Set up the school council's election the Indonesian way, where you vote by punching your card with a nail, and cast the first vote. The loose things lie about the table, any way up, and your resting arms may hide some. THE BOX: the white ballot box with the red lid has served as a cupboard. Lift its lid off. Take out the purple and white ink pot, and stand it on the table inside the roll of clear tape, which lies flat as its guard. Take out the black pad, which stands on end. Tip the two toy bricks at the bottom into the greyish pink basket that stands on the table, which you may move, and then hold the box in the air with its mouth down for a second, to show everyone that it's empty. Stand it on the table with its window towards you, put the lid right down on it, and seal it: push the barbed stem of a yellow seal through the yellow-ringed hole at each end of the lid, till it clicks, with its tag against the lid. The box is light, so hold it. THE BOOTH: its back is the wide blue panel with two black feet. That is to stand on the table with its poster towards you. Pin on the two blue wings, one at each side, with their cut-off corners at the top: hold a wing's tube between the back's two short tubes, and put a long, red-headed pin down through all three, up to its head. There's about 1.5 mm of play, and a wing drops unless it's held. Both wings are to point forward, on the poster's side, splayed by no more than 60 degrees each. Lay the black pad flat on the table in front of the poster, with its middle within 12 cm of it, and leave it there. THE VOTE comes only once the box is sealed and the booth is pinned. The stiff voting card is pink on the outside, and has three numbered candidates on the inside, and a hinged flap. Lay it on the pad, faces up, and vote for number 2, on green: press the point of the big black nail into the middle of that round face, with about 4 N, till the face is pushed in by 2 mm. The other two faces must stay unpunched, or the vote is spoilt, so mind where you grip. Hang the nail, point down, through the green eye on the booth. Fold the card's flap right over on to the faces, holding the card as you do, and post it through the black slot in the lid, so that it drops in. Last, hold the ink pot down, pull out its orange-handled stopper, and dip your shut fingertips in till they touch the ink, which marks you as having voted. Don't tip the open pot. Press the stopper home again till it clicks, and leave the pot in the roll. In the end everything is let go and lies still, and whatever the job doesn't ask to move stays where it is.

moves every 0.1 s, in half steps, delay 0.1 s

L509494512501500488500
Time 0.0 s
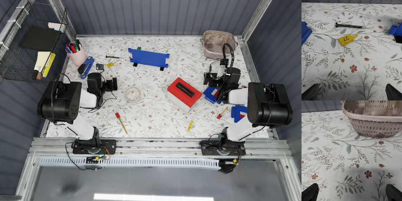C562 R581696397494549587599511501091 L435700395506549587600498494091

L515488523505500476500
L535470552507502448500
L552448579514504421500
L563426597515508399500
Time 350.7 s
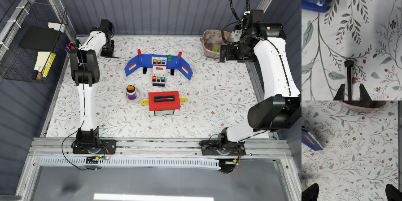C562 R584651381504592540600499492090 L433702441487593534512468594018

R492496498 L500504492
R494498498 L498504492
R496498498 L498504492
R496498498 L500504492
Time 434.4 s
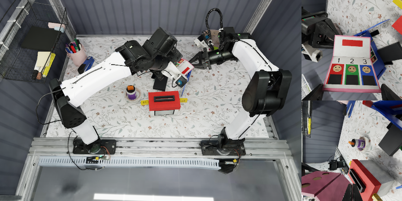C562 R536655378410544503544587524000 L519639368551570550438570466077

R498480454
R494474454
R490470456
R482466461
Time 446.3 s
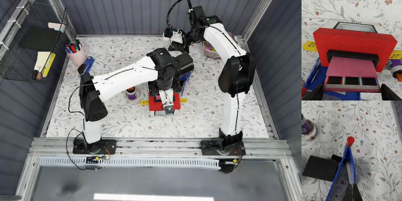C562 R520665411433572518507482598000 L511665350506598520401508490077

R506510494494502498500
R506510494494502498500
R506510494494502498500
R506510494494500498500
R506510494494502498500
R504510494494500498500
R504510492
R504510494
R504508494
R504510494
R504508494
R502508494
R502508494
R502508494
R504508496
R504508496 L500504500498500502490
R502508496 L500508500
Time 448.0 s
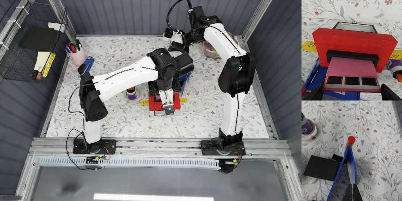C562 R520666410433572517506483598000 L511666350506598520401508489077

R502506496 L502518500496500506490
R502506496 L504528500496500508490
R502506496 L504530500497500510490
R502506496 L504532500495500510490
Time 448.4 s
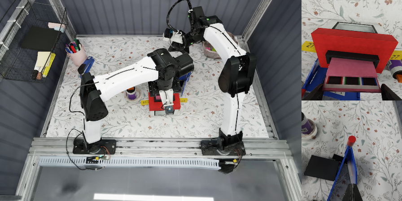C562 R520666410433572517506483598000 L511667350505598520401507489077

R502506496 L504530500495502510490
R502506496 L504528500496502508490
R502506496 L504524500496500508490
R502506496 L504522502496500506490
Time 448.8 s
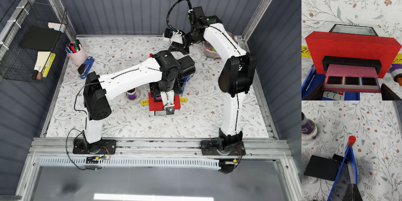C562 R520666410433572517506483598000 L512670351502598518401504489077

R502506498 L506524500496500506490
R500504498 L506520500498502506490
R500504498 L504514500
R500504498 L504512500
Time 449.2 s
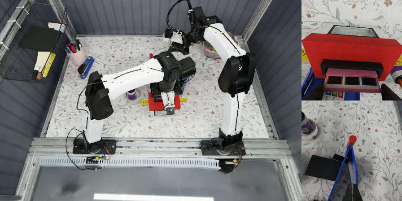C562 R520666410433572516506484598000 L512672351500598517401502489077

L504510500
L504510500
L504510498
L504510498
L504510498
L504510498
L504510498
L504508500
L504506498
L504506498
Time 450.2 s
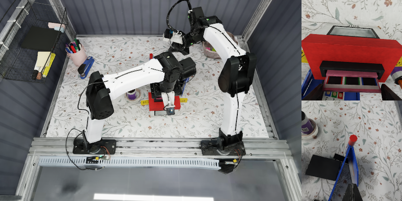C562 R520666409433573516506484599000 L512673351499599517401501489077

L504504498
L504504498
L504504500
L504504500
L504504500
L504504498
L504504498
L504504498
L504504498
L504504498
L502504500
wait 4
L502500500500500500515
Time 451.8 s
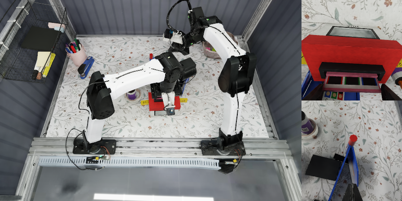C562 R520666409433573516506484599000 L512674351499599517401500489077

L502498500500500500515
L500484498502500496513
L498470498504500492500
L494440496507500484500
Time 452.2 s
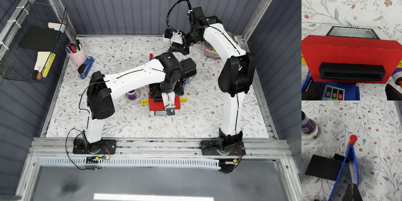C562 R520666409433573516506484599000 L512674351498599517401500489090

L488412495511500475500
L486398493513500471500
L484400491513500471500
L488432493509500482500
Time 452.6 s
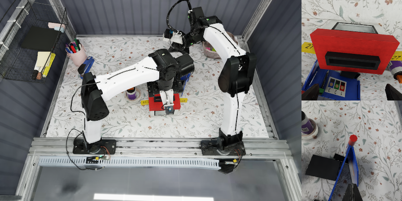C562 R520666409433573516506484599000 L511665350507598521401509490090

L492462494505500490500
L496480496
L496482498
L494482496
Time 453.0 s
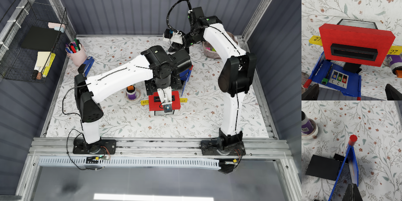C562 R520666409433573516506484599000 L510661350511597523401514490090

L494482496
L494482496
L494482496
L496482496
L496482496
L496484498
L496486498
L496486498
L496486498
L496486498
L496486498
L498488498
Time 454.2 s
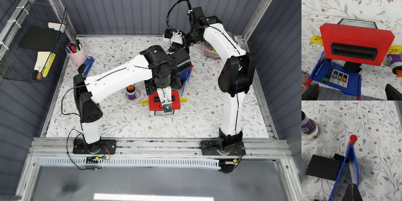C562 R520666409433573516506484599000 L510660350512597523402514490090

L498494498
hold
hold
hold
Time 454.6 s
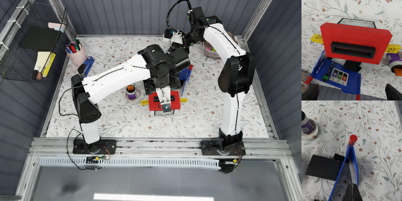C562 R520666409433573516506484599000 L509659350512596523402515490090

hold
R500504502500502498500 L493504516494490494500
R498510502498502494500 L488508531488482491500
R496522504493502488500 L467512564475460475500
R496532508491504482500 L454516588464444462500
R492532508491504480500 L441512603459432448500
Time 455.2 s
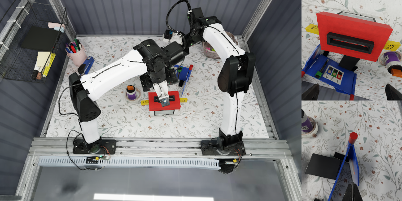C562 R520669410435575515507486599000 L504659357514597520405518477090

R490528505491504480500 L441504605459428438500
R494520502493504484500 L449496601462432430460
R498518502493504486500 L459490600466436428460
R502516500493504490500 L477488605470442425460
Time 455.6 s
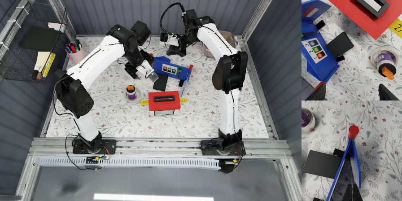C562 R519674411441580511506490599000 L488661377532594512430532436061

R500514502496504494500 L492488613472444425460
R498512500496502496500 L514496625472446425460
R496512502 L527510641470446425479
R496516502496502496500 L536516656468448424500
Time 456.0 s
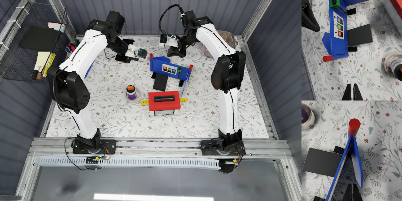C562 R519677411443582510506493600000 L480659394555582518468540414001

R496518502496502496500 L537508666470450421500
R496516502496502496500 L524502665472456421500
R496514502 L514502655472460423500
R496508502 L508500620477472435500
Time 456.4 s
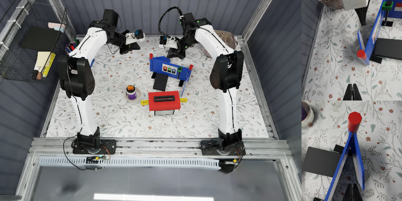C562 R519680411444583508506495600000 L481664418572564525506530405000

R496504500498502498500 L507498590483482447500
R496504500 L513490553492494462500
R496504500 L516488531497500474500
R496502500 L513492519499504482500
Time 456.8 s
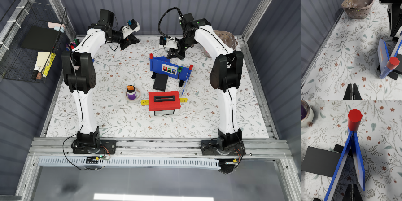C562 R519681411444583507506496600000 L480665430581551530524519405000

L511500515499504486500
L509508514499504490500
L507514514500504492500
L507514514500504492500
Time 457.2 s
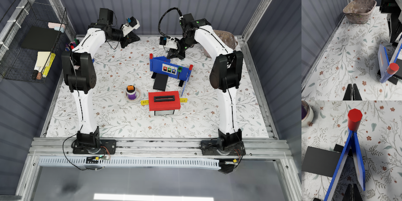C562 R519681411445583507506496600000 L481663431582548530525518405000

L507514514500504492500
R496498502 L507514514500504492500
R498494504 L507514514500504492500
R500494504 L507514514500504492500
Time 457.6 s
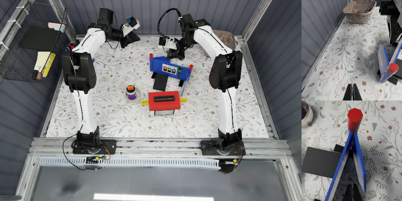C562 R519682411445583507507496600000 L481663431582548530525518405000

R500496502 L505514512500502494500
L500508506
hold
hold
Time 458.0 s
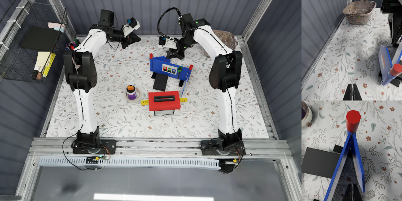C562 R519681412445583507507496600000 L481665432584546529524516404000

hold
hold
hold
R502500500
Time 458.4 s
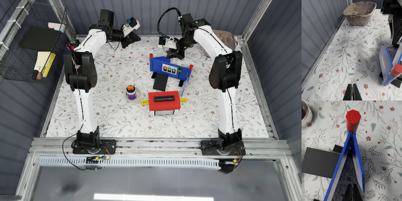C562 R519681412445583507507496600000 L481665433584545530524517405000

R502504500
R500510500498500498500
R502518498496500498500
R502524498494500496500
R500528498494500496500
R500530500494500498500
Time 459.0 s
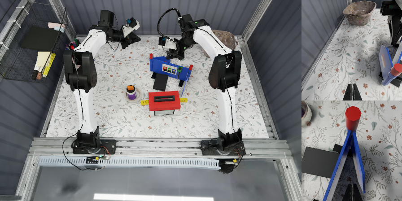C562 R519683412446584506507497600000 L481666432584545529524516404000

R500526502494500500500 L500496500
R500522508496500504500
R501518514497500510500
R499512522499502514500
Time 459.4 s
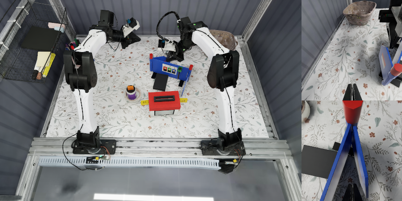C562 R519687412447585504507500600000 L481666432584545529524516404000

R497506524501500518500 L500496500
R498500532503502522500 L500496500
R498498534503502524500
R496496538504504530500
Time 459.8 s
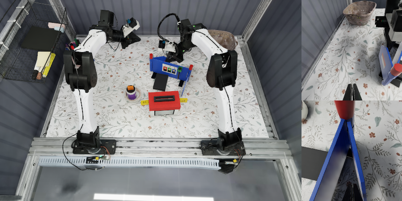C562 R518690413443582502508502600000 L481666432584545529524516404000

R492494540506504532500
R490492541506506534500
R488494541504508536500
R484498537504508534500
